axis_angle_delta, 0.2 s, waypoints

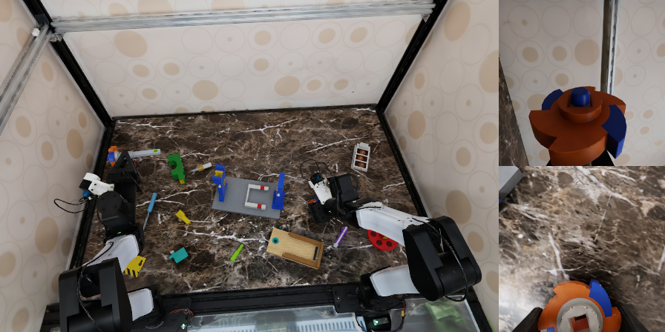R 291 -214 20, 46 21 -86, 40 -91 0, 61. L 379 362 242, 99 8 11, -11 -1 99, 20. Camera -113 46 927, 54 -4 -84, -7 -100 0

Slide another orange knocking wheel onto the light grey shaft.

right position: 0.0 0.0 2.9; rotation: 0.18 0.66 -0.73 0.1; gripper: 2.1
left position: 0.0 0.0 0.0; gripper: 0.0
